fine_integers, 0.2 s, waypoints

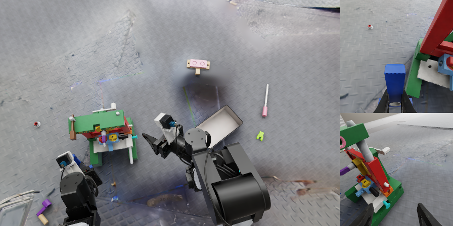R 395 -72 149, 76 59 -27, 56 -81 -19, 63. L 351 185 113, 78 19 -60, 21 -98 -3, 17. Camera 165 -64 875, 34 -10 -93, -29 -96 0
39510,-7228,14930,-21066,-4947,-14926,6314,35147,18453,11321,-26939,-2620,-13351,1747

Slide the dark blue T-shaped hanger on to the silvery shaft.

39510,-7213,14945,-21057,-4953,-14908,6284,35358,16338,14620,-26123,-1859,-15747,0
